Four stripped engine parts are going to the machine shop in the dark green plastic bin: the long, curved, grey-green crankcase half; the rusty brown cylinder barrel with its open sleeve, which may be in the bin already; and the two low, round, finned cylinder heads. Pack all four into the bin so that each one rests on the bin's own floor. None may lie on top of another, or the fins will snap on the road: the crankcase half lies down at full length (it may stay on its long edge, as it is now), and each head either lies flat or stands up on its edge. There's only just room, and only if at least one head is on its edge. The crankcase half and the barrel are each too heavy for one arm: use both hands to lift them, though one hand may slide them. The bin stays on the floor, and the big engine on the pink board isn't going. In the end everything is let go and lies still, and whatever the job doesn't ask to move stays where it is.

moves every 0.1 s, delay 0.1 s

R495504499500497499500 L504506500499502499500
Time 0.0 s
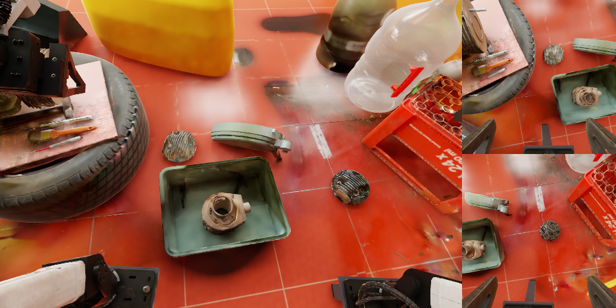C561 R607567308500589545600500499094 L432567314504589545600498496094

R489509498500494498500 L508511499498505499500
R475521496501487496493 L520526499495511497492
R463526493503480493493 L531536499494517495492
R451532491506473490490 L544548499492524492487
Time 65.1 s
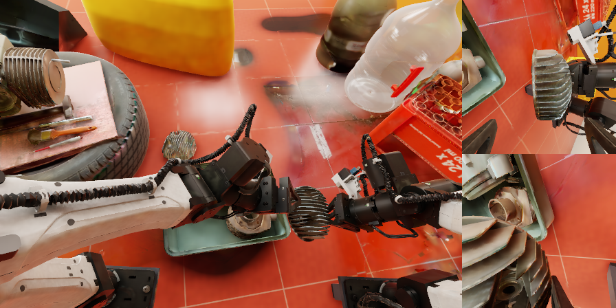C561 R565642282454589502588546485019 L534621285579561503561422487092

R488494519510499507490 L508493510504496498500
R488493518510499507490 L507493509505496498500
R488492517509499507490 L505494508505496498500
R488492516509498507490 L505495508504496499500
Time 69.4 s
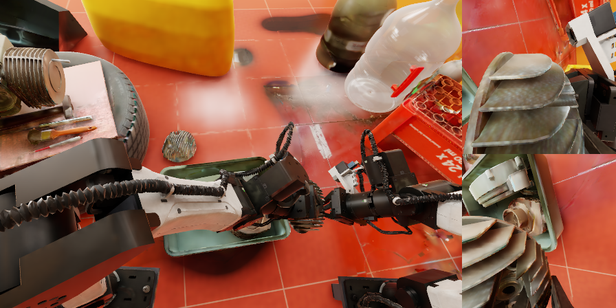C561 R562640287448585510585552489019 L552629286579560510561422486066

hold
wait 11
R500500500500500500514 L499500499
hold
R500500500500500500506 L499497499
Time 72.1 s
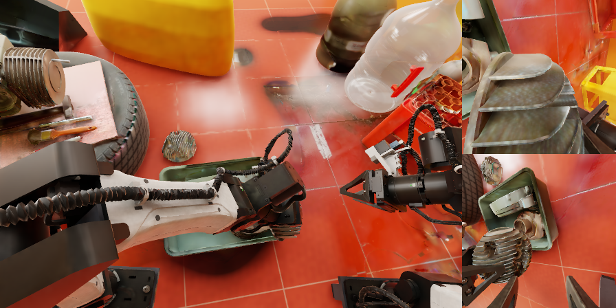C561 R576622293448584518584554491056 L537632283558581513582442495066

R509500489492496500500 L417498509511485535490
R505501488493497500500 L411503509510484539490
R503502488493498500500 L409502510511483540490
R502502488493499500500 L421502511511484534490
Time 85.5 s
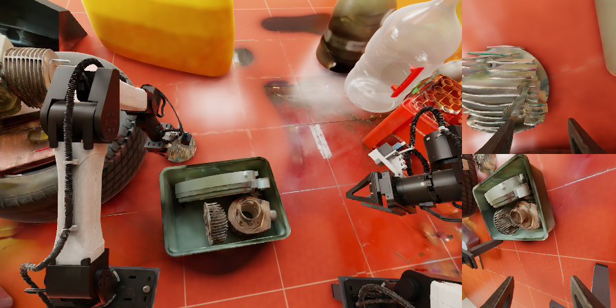C561 R578621290447584510584553490059 L451681351521598495482499402057

L499501498
L498501498
L499501498
L499501498
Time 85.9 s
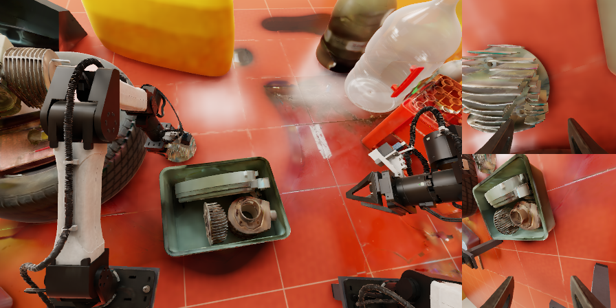C561 R578621290447584510584553490059 L451681352521598495482499402057

L500501498
L500501498
L500500498
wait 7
L500506500
L500512500
L500517500
L500518502
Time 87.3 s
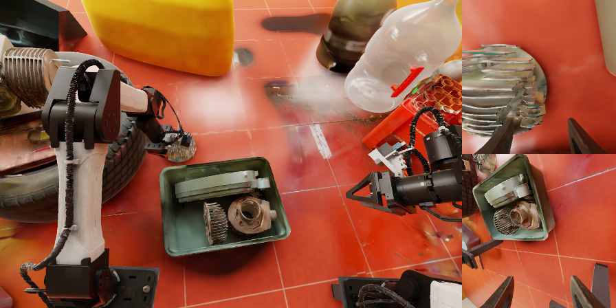C561 R578621290447584510584553490059 L451684350521598493482497402057

L500514505
L500507509503500500500
L500506510504500500500
L500509510504500500500
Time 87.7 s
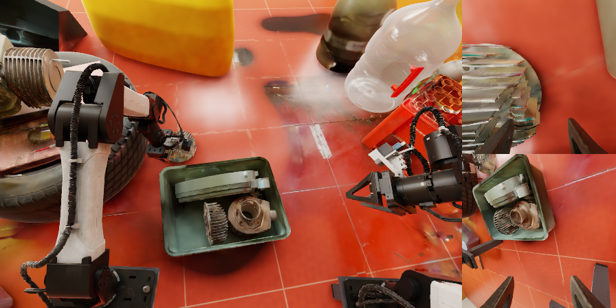C561 R578621290447585510584553490059 L451687348521598492482496402056

L500512510504500500500
L500515510504500500500
L500516510504500500500
L500515509503500500500
L500515507
L500500500500500500500
hold
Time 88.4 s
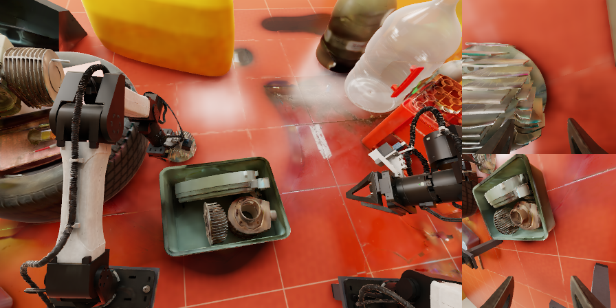C561 R578621290447585510584553490059 L451689350521598494482498402056

L501498499
L500498499
L500499500502500500500
L500499501504500499500
L500499501506500499500
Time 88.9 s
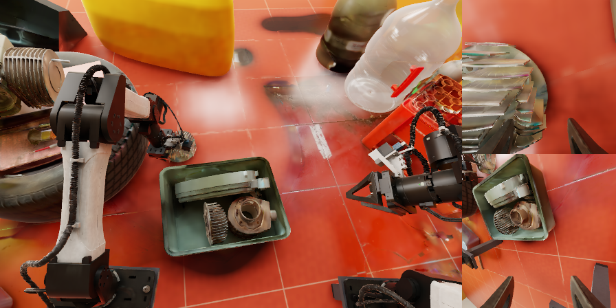C561 R578621290447585510584553490059 L451690350521598496482500402056

L500496502507500499500
L501494502505500499500
L500495502503500499500
L500497501
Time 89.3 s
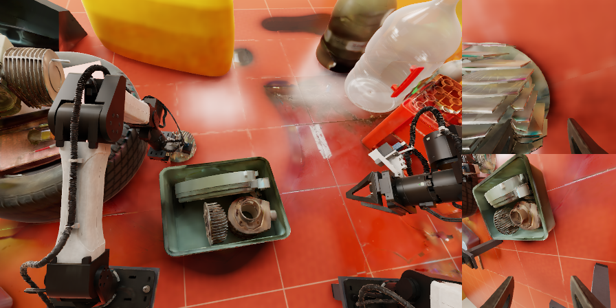C561 R578621290447585510584553490059 L451691350521598501482505402056

L500498501
L500500501
L500502501
L499502500
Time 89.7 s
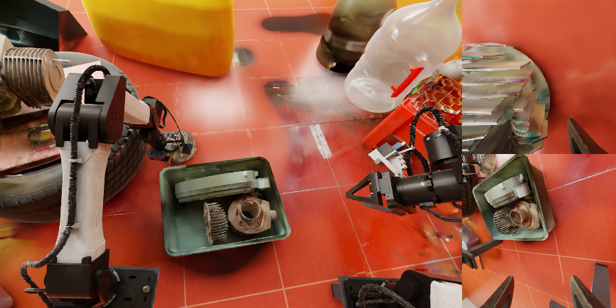C561 R578621290447585510584553490059 L451691350522598501482505402056

L499501501
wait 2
L499500506497500500482
L499500511493500500482
L499500508492500501460
L499499499492500501461
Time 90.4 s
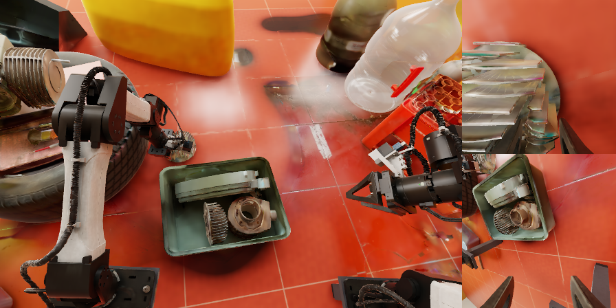C561 R578621290447585510584553490059 L451692353522598498482502402034

L499499500497500501466
L499499499497500500470
L499499499498500500470
L499499499498500500470
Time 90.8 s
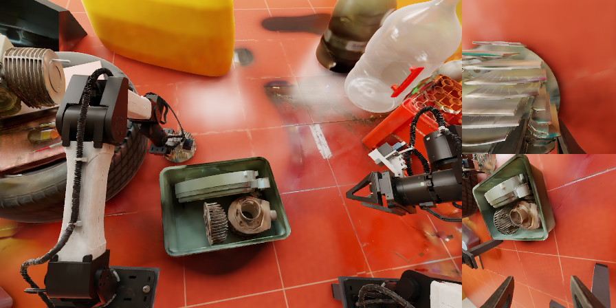C561 R578621290447585510584553490059 L451692353522598497482501402031

hold
hold
hold
hold
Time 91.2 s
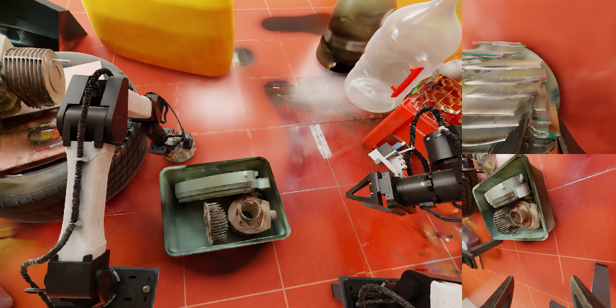C561 R578621290447585510584553490059 L451691353522598496482500402031

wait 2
R499500500 L500496499
R498499500500498501500 L501492499
R496499501500496502500 L503482498
R493498502500494503500 L505471498
R489495505501491504505 L514446498501503500490
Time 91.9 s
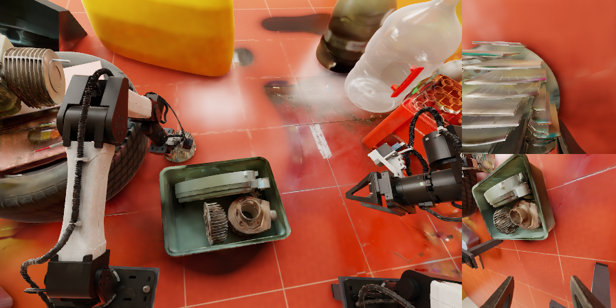C561 R578622289447585508584553490059 L451691353522598496482500402031

R486491507503489506505 L522421497503506499490
R480487509504485508506 L531398502507508498490
R476485510504483510500 L540382518514510495490
R473484509503481512507 L545377528520510493490
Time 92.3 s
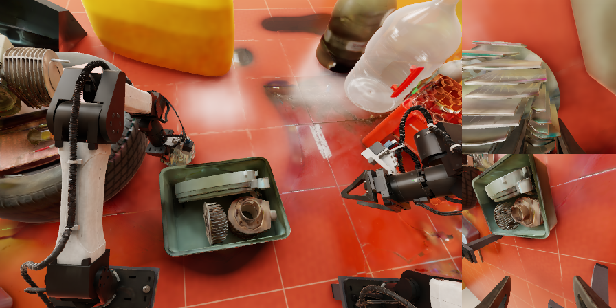C561 R575622292444583503583556498067 L454676346517598487477491403031

R471484507502479513505 L544379524520510492490
R470483504502478513507 L547390506518512492490
R469482502501478514505 L552398491517514491490
R470482501501478514507 L560412475521521490490
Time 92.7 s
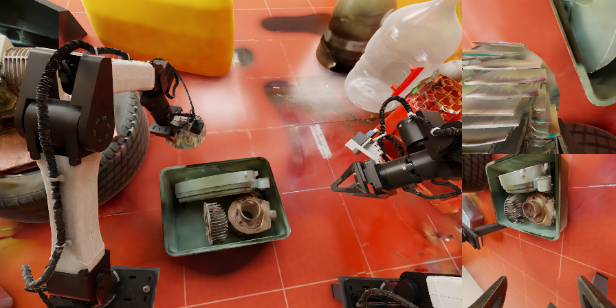C561 R569621295438578493577563514076 L465649347517598496468501405031

R470482501500478514500 L565424461525527488490
R470482500499478514506 L567441453528529487490
R470481499499478515500 L569453457531530485490
R470481498498479515507 L572458465534529482490
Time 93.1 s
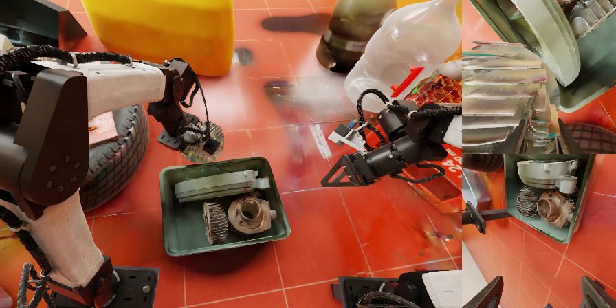C561 R562619299433572481566569530084 L479638323518598496444507417031

R471482496498479515505 L574459471536528480490
R471484494497479514507 L577457474537527478490
R472485492497479514505 L579456473537527477490
R474487490496484512500 L580455472537526476490
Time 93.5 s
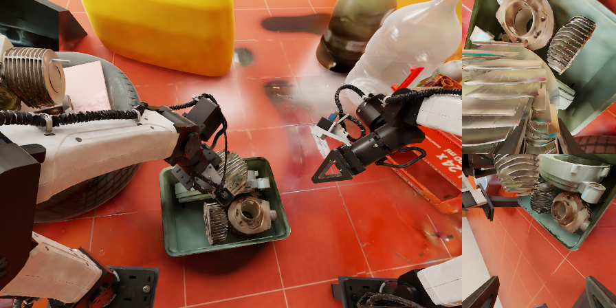C561 R555618301432566468552574543093 L494637301523597505422521441031

R477489488496489510500 L582454470535525475490
R480490487496494508500 L574461481531520474490
R481492489496497506500 L567467493527514473490
R482494490496498505500 L555472509522506473490
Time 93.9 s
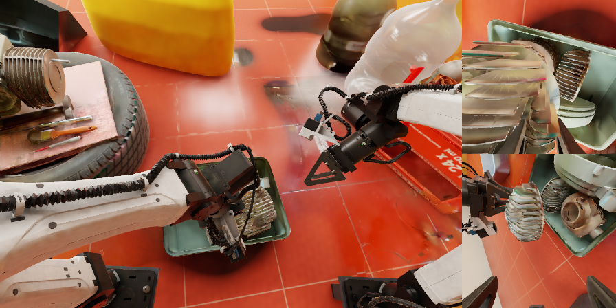C561 R550618299432563462544576547093 L506638283529595511410531471031

R484496491496499504500 L547474520519500474490
R485498492496500504500 L546474524516499474490
R487499492496501504500 L545476524514499474490
R488498492496501504500 L544476522513499475490
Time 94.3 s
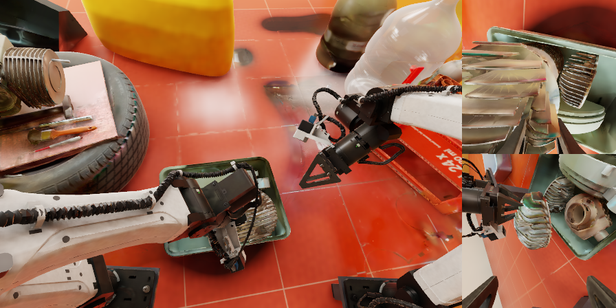C561 R547619298432562461543577547093 L507642284531594516410534473031

R489497493496501504500 L543475521512499476490
R490496494497501504500 L543471520512500476490
R490495494497500504500 L544468521512499476490
R491494494497500504500 L543466520512499476490
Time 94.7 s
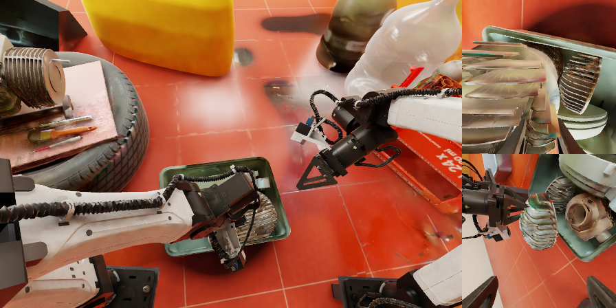C561 R547620297432562461544577546093 L507645284531594516410535473031

R492493494497500504500 L542466520512499476490
R492493495497500504500 L541466519512500477490
R492493495497500504500 L540466518511500477490
R494494495497500503500 L540466518511500477490
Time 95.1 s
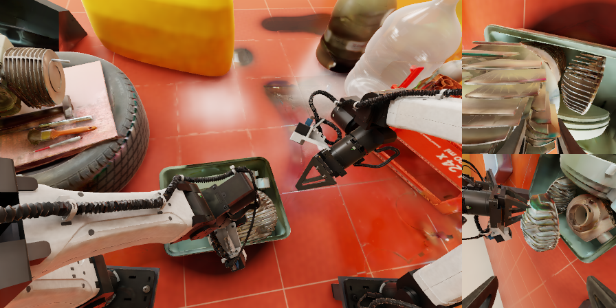C561 R545620297431561460542578546093 L508645284532593517411536473031

R496495496498500502500 L539466518511500478490
R499497497 L537467517510500479490
R500498497 L535468516510501481490
R501499497 L531471515509501482490
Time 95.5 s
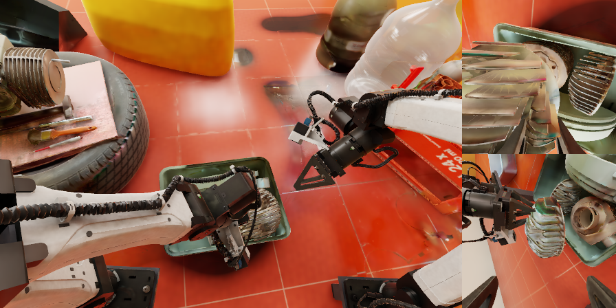C561 R544619297430559460541579546093 L511642286538590520413542474031

R501499497 L527477513507501485490
R501499497 L522483510506500488490
R501499497 L517488508504500491490
R501499498 L514490506503501493490
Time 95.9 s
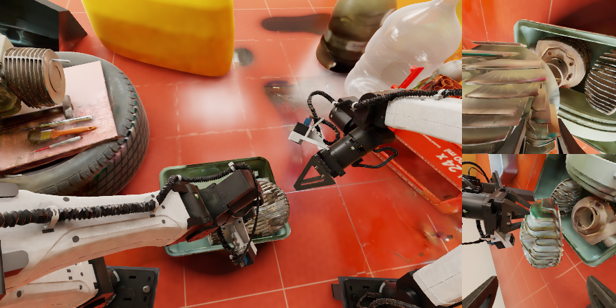C561 R544619296430559460541579545093 L515638288545586524417550476031

L511492505502501494490
L508494504502500496490
L506496503502500497490
L503498502
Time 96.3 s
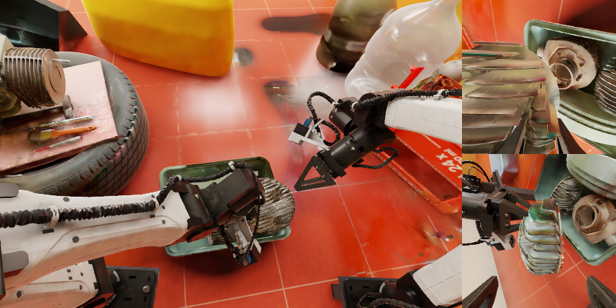C561 R544618296430559459541580544093 L517637289549584525419554477031

hold
hold
hold
hold
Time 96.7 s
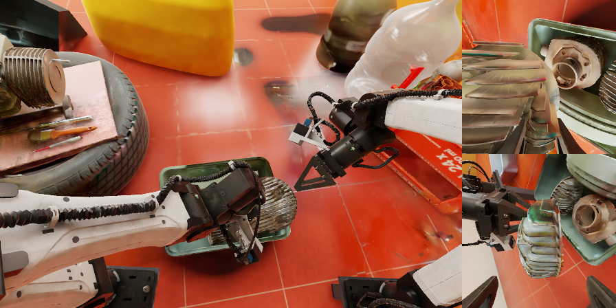C561 R544618296430559459541580544093 L518636289550583526420555478031

R499501499
R497503498
R492507494
R487509493502501499500
R481514494504501500500
R477516497506502501500
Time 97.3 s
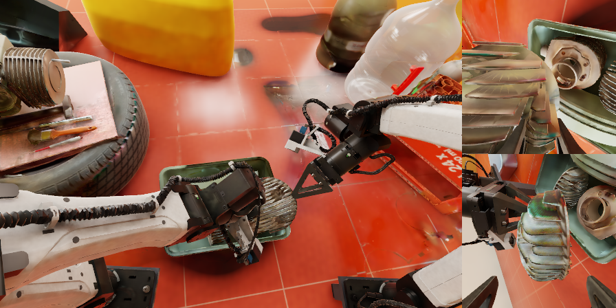C561 R542621290432559455542580542093 L518636289550583526420555478031

R474519500506502502500
R472520502506503502500
R474516506507503503500
R477513508507504504500
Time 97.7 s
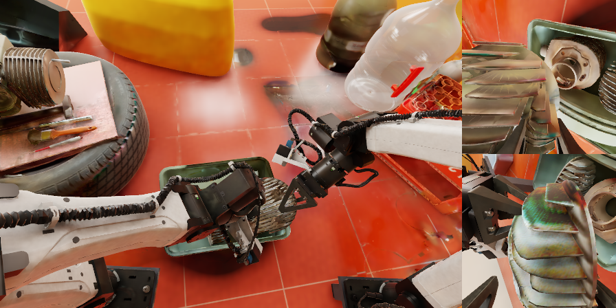C561 R536628285435561455544579542093 L518636289550583526420555478031

R483508511507504505500
R486504512506503505500
R488501513506502505500
R490499512506502505500
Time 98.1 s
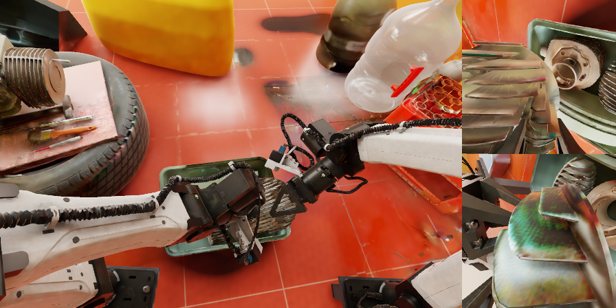C561 R533630285434561457545579542093 L518636289550583526420555478031

R490498510505501505487
R491496508505501504487
R491496507505501504478
R492496508505501504485
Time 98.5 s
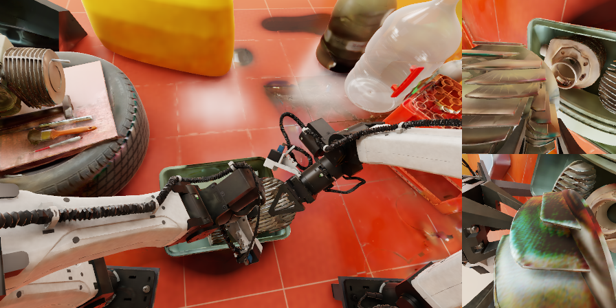C561 R532630284433561457545579542073 L518636289549583526420555478031

R494498509505501504492
R496500510506501503500
R496500510506501503500
R496500510506501503500
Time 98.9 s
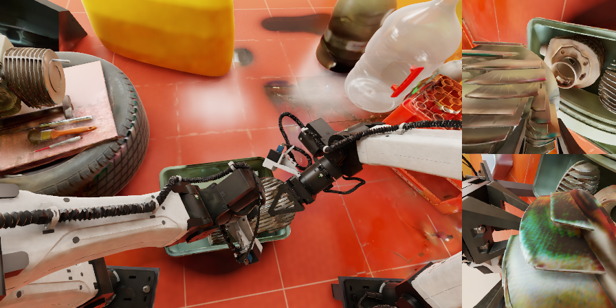C561 R531629284433560457544579542068 L518637289549583526419555478031

R496500510505501503460
R496499509505501503460
R497499509504500502460
R497499508504500502490
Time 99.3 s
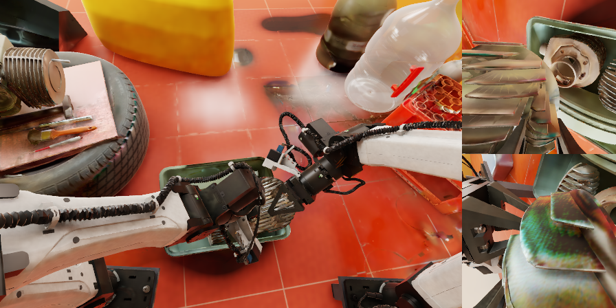C561 R531630284432560458544579543067 L517637289549583527419555478031

R497499507503500502490
R497499507503500502490
R497499507503500502490
R497499506503500501490
R497499506503500501490
R497499506503500501490
R497499506503500502490
R497499506503500502490
R497499506503500501490
R497498506503500501490 L501500498499501500514
R497498506503500501490 L500500498
R497496506503500501490 L498502498500501499507
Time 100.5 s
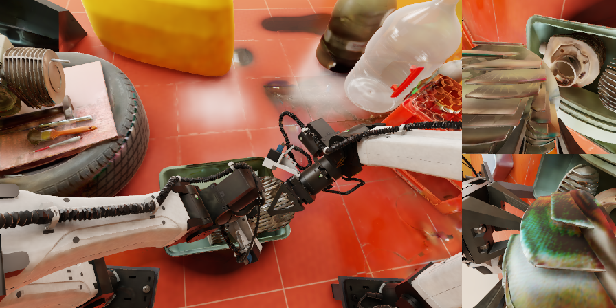C561 R531630286432561459544578544067 L517637289548583528419554477042

R497493503 L498502497
R496488500499499503490 L497503496500501499500
R496485498498499503490 L495505496
R496484498498499503490 L487492492
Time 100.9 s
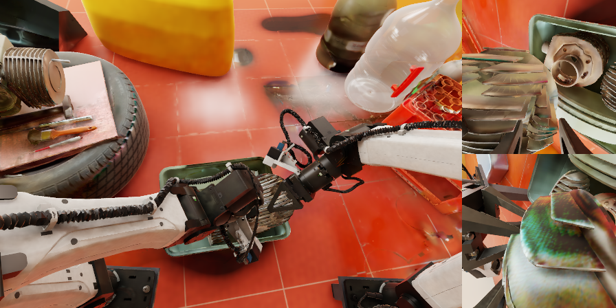C561 R532631287433563461545576546067 L517636290551581529421557478038

R496484498498499503490 L479480487
R496484498498499503490 L465465486499499503500
R496485497498499503490 L455459487498497505500
R497487496497499502490 L441468506495487510509
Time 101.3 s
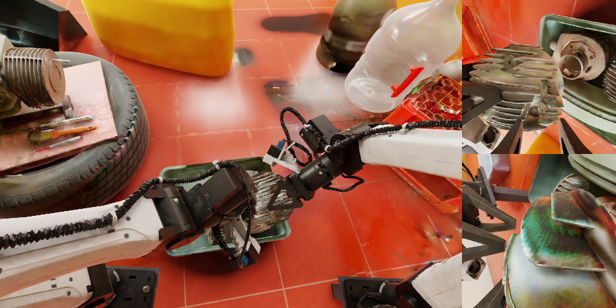C561 R531631288433564463545576547066 L515619288561572534429568482038

R496486495497499503460 L422493521488477519509
R497487494496499503460 L411511534483469525511
R498489492496499503460 L408515532481468525507
R484492490498504497490 L409510528480467523510
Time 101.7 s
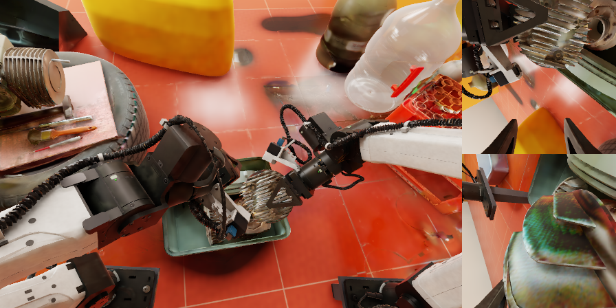C561 R531629288433564462545576547066 L499605304550572548437568462052

R469494491501508491490 L409506525481467521506
R448497493506515482490 L407507520480468520513
R437504500510522475490 L405512515478468519510
R431509511514529470490 L404516508476470518516
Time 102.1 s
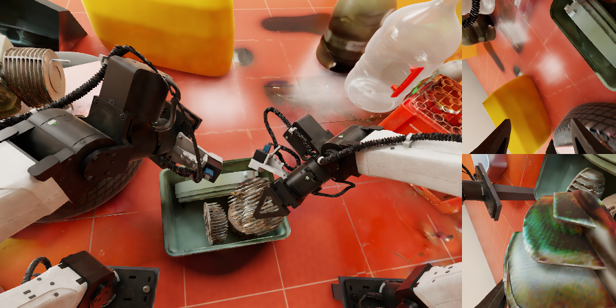C561 R518626278442572462557569545066 L476594320529575560453566441067

R426507523518534469490 L405516503475471517511
R424510532520537468490 L412517497475474515515
R429518532520539465490 L418517494475476513509
R444529528520539462490 L432521488475481512510
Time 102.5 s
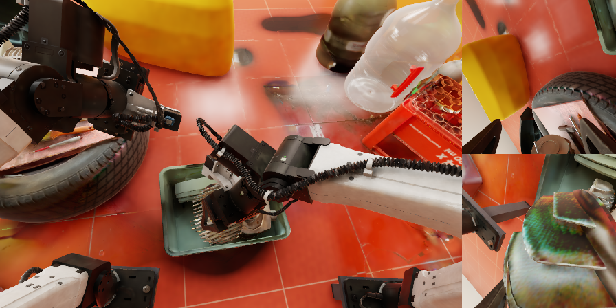C561 R489622276458589481580546539066 L450588331507578562473562426086

R457534526521537460490 L442523484475484510506
R482543527518529467490 L459527479476490509505
R503548529516522473490 L468529476476493508500
R523549529514516477490 L479532474477496507500
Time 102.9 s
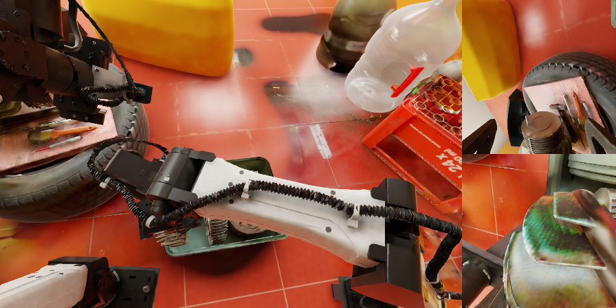C561 R470629274477597493594524524066 L438585334496579561483559421093

R524547532515512480490 L484532473477498506500
R515541533516509486490 L487533473478498506500
R509536532516506490490 L487532473478499506500
R507529532516506492490 L487532473479499506500
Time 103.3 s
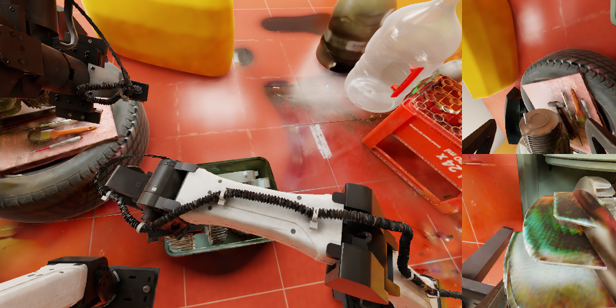C561 R474638274490599493597511519066 L437585334496580560484558421093

R506526532516505493490 L487532473479499506500
R505524532516505494490 L490529474480499505500
R505522532516505494490 L494523475483499504500
R505522532516505494490 L497516477486500502500
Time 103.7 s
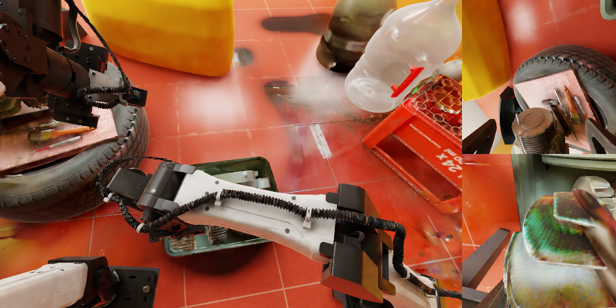C561 R475639274491599493598510519066 L434590332491585552482550415093

R505522532516505494490 L499511480490500501500
R505522532515505494490 L500508485492500500500
R505521532515505494490 L501506489494500499500
R505518529515504495490 L501504492496500499500
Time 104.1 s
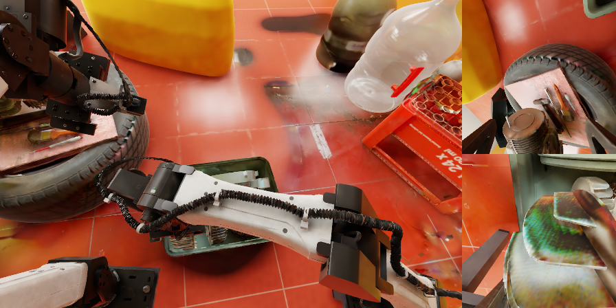C561 R475642275493600494598508518066 L434592329490588545481543412093

R505510527514503496490 L501502496
R504501524513502498490 L501501499
R505499520511502497490
R506499516509501497490
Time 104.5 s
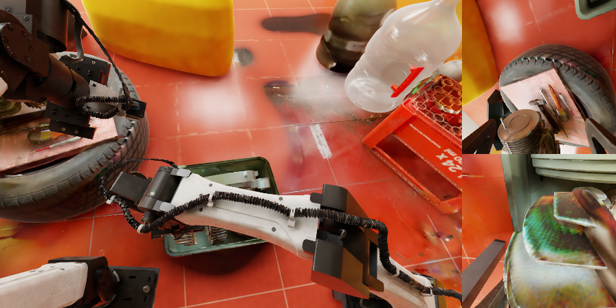C561 R474644279493600501598507517066 L434593327490590543481541411093

R506499511506501497490
R505499507504500498490
R504499504503500498490
R503500501
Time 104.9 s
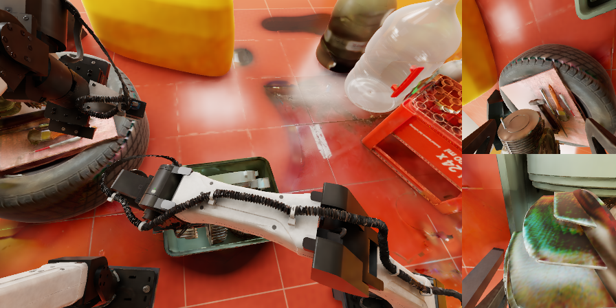C561 R475644282495600506599504516066 L434593327490590543482541411093

R503500499
R502500498
R502500498
R502500497
